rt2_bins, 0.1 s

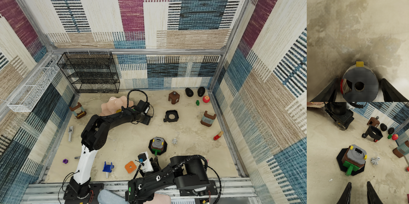R 118 -74 120, 90 -18 -40, 1 -90 44, 24. L 443 -12 14, 44 -21 -87, -45 -89 -1, 66. Camera -132 -73 893, 64 -1 -77, -3 -100 -1

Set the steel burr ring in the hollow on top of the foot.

0 128 128 128 128 128 128 186 128 128 128 128 128 128 72
